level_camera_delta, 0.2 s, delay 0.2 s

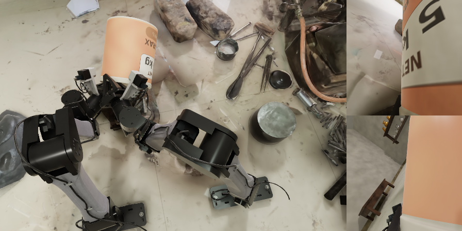R -203 604 337, -47 -12 88, 46 81 36, 6. L -215 722 388, 49 20 85, 78 -53 -33, 6. Camera 787, 0 94 33, 100 0 0

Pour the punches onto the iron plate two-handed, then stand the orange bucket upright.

R508448523458492508494 L500449493463497506494
